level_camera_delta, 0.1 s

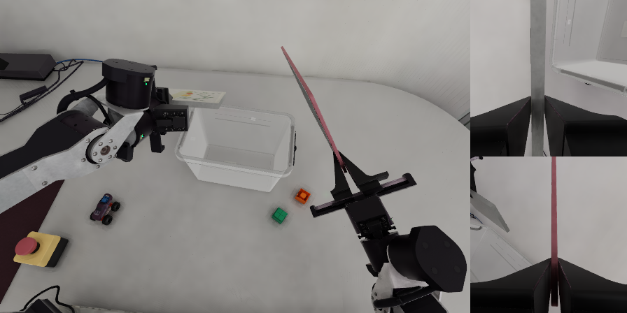R 194 357 213, -26 -10 96, 84 -52 17, 6. L -147 362 358, 11 53 84, -5 85 -53, 13. Camera 635, 0 86 51, 100 0 0

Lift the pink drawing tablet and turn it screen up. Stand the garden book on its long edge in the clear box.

R518501500496502511494 L532494483498502500487
